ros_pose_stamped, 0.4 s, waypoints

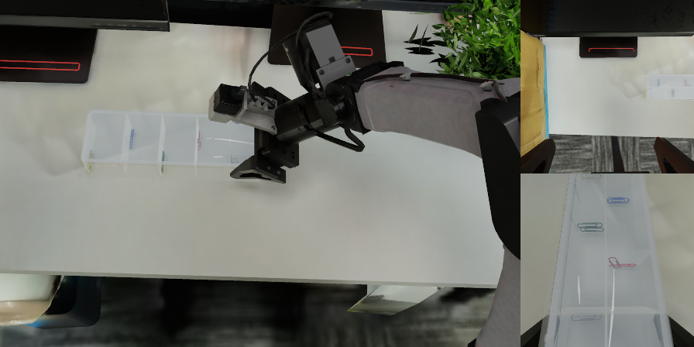R 337 -10 37, 2 69 -72, 100 -4 -1, 90. L 273 353 328, 50 -1 -87, -2 -100 0, 92. Camera 1 19 705, 40 -8 -91, -3 -100 7
right_pose: {position: {x: 0.3369, y: -0.0097, z: 0.0372}, orientation: {x: -0.671, y: -0.641, z: -0.267, w: 0.260}}
right_gripper: {position: 0.0898}
left_pose: {position: {x: 0.2731, y: 0.3533, z: 0.3279}, orientation: {x: 0.966, y: -0.010, z: 0.257, w: 0.001}}
left_gripper: {position: 0.0920}

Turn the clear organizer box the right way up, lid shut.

right_pose: {position: {x: 0.3381, y: -0.0083, z: 0.0416}, orientation: {x: -0.669, y: -0.640, z: -0.270, w: 0.263}}
right_gripper: {position: 0.0920}
left_pose: {position: {x: 0.2731, y: 0.3532, z: 0.3279}, orientation: {x: 0.966, y: -0.010, z: 0.257, w: 0.002}}
